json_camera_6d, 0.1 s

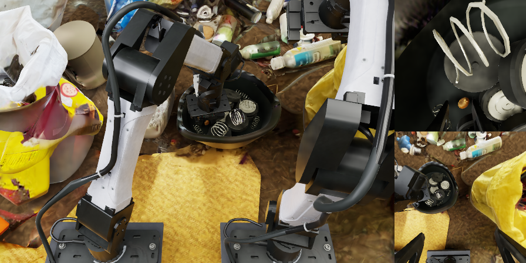R 215 -167 632, 0 18 98, 100 -1 0, 92. L 23 -28 949, -5 49 87, 97 -18 15, 29. Camera 754, 1 -62 -79
{"right": {"position": [0.215, -0.167, 0.632], "rotation": [-0.010, -0.984, 0.179, 1.000, -0.011, -0.001], "gripper": 0.092}, "left": {"position": [0.023, -0.028, 0.949], "rotation": [-0.230, -0.854, 0.466, 0.972, -0.179, 0.151], "gripper": 0.029}}

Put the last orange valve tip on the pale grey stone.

{"right": {"position": [0.215, -0.167, 0.632], "rotation": [-0.010, -0.984, 0.178, 1.000, -0.010, -0.001], "gripper": 0.092}, "left": {"position": [0.023, -0.027, 0.949], "rotation": [-0.230, -0.854, 0.466, 0.972, -0.178, 0.152], "gripper": 0.026}}
